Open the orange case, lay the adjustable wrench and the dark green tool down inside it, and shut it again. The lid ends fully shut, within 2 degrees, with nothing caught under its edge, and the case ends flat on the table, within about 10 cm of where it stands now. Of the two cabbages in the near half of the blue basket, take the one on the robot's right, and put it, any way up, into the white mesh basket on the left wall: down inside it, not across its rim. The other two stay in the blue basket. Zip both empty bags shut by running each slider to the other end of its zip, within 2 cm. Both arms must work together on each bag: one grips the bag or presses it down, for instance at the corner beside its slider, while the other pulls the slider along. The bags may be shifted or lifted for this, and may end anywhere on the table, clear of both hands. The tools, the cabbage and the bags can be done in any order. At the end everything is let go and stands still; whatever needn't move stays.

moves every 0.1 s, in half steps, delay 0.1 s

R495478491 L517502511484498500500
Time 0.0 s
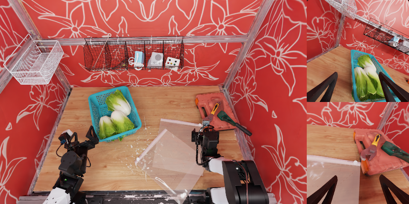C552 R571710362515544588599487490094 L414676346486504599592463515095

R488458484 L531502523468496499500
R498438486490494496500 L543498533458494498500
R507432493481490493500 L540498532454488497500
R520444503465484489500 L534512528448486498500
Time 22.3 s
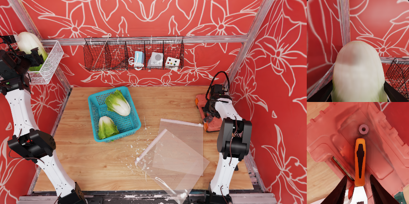C552 R590711391522592532584499445052 L357612420493500600600498507073

hold
R500500500500500500460 L500498500500500500522
R500500500500500500460 L500498500500500500522
R500500500500500500467 L500500500500500500519
R498500500500500500480 L500510502
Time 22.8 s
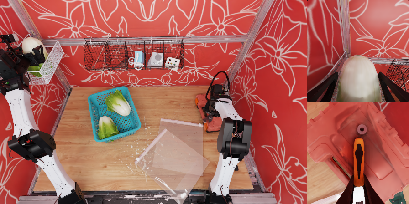C552 R590711391522592532584499445021 L357610420493499600600499507093

R500500500500500500480 L497516504
R500500500500500500480 L497516504
R498470500 L497514504
R500440500 L500510502
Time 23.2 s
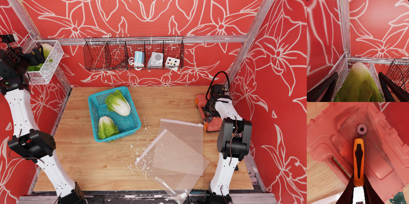C552 R590711391522592532584499445021 L357610420493499600600499507093

R500432500 L498510502
R498410488506492499490 L499488494504500499500
R496398471508484499490 L498464486508500499500
R495406443510474500490 L501448470510500500500
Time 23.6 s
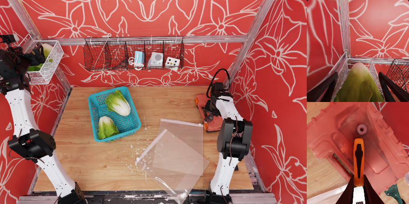C552 R589708388520594527585497447021 L357610420494498600600500506093

R493408424514468498490 L503434454512500500500
R492420418517466497490 L506428446512500498500
R491432430519462497490 L512418423512500500500
R491442438521460497490 L519408404512500502500
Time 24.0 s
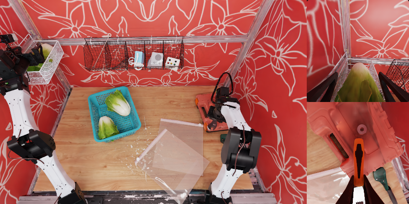C552 R588703373515595526591498458021 L357609418493498600600498507093

R491448440521460497490 L527404393512502502500
R493452440521464497490 L532412386510502504500
R495454441523466497490 L536434386506502503500
R495460441523468497490 L535456390500502500500
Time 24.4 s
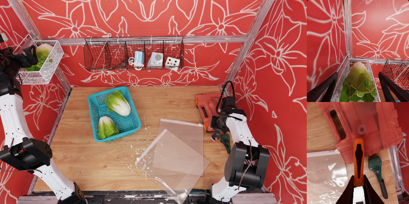C552 R587702359509596528596499473021 L359601405492497600600498508093

R495462465521476497490 L529464417
R497466465521478495490 L534476422499506504500
R498474461521478497490 L542492424497508508500
R501482439519480497490 L550504413495510509500
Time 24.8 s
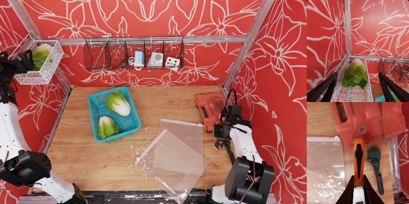C552 R587703348505595530599500483021 L363599393493499600600498507093

R500474460519484497490 L542488427498508510500
R500474464519482497490 L551486433502510516500
R498480459517480497490 L558498438503514521500
R499490439514482498490 L568522438499516522500
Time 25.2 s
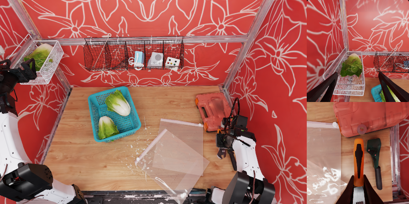C552 R588705338503595532599501488021 L369603384497503600600501503093

R497484457514484498490 L554504450503514519500
R495492467514482498490 L558492450507514523500
R494502473514482498490 L564494449508516526500
R495516465514484498490 L578510443504520525500
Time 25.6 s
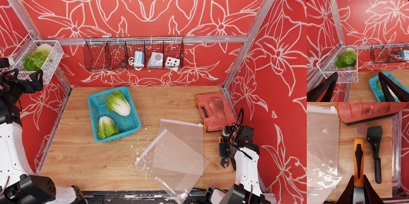C552 R588707327501595533600501493021 L376610377502507600600507498093

R497502479515486496490 L564496453507516521500
R500502502517486495490 L564496453507516523500
R501508518519488495490 L564504453507518523500
R501522518519492497490 L573520447502520525500
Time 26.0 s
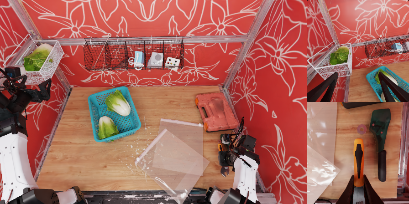C552 R588713321499595532600502496021 L384615371508509599598515490093

R501512518517494497490 L559506457505516521500
R504508525517494497490 L561506457505516521495
R507508531517494495490 L566518455503518521495
R506518529517496497490 L572532450499520522500
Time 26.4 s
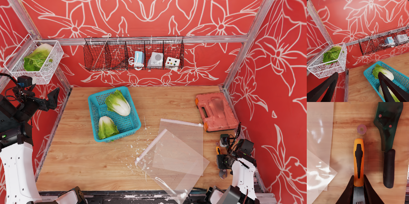C552 R587719320498595532600502498021 L393620365515511598596524483091

R504508525515496496490 L557520460499516518500
R506502527517496497490 L557520460501516518492
R508498530517496495490 L561528461499516520492
R508506530517496497490 L572544454497518522495
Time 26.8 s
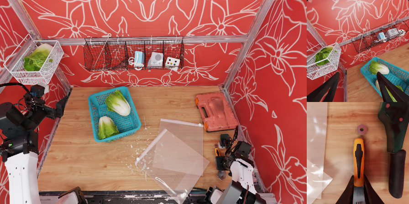C552 R587724320498595532600502498021 L402625360522513597592532475084

R504502525515496496490 L554526462497512518500
R503496519512498498490 L548528463499510518487
R500492510508498499490 L548534465497510520488
R500492510506498499490 L561548461495514521494
